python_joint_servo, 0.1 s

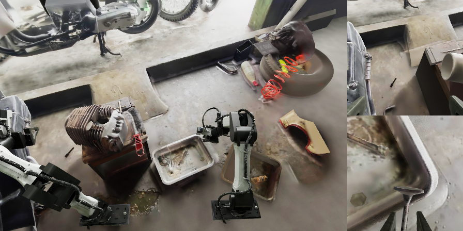R joints -3 145 84 -24 -31 -87, 428 -225 -244, 9 51 -85, 99 -9 5, 24. L joints 65 91 94 -61 48 48, 269 566 189, 83 0 -56, 2 -100 3, 94. Camera -143 -3 865, 56 -3 -83, -4 -100 0
right.servo_j([-0.046, 2.530, 1.464, -0.423, -0.542, -1.521])
right.gripper.move(0.024)
left.servo_j([1.132, 1.581, 1.640, -1.064, 0.846, 0.838])
left.gripper.move(0.094)

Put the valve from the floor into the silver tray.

right.servo_j([0.008, 2.431, 1.374, -0.488, -0.539, -1.666])
right.gripper.move(0.000)
